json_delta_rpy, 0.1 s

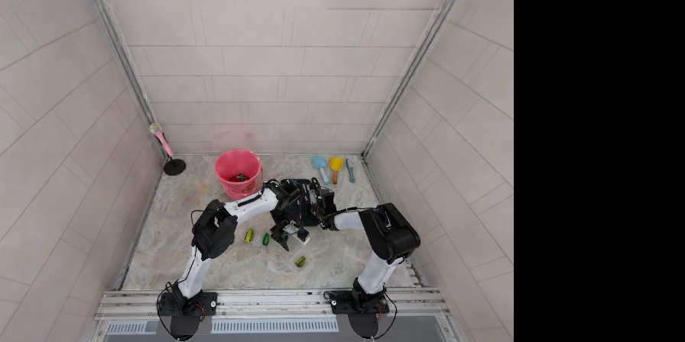R 408 -192 21, 74 16 -66, -21 98 1, 22. L 185 -80 102, -48 -44 -76, 64 -77 4, 72. Camera -127 66 892, 65 -1 -76, -1 -100 0

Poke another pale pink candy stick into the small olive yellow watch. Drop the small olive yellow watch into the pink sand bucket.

{"right": {"grip": 0.24}, "left": {"position": {"x": -7.3, "y": -4.2, "z": -11.3}, "rotation": {"roll": 0.0, "pitch": 0.0, "yaw": -0.2}, "grip": 0.79}}
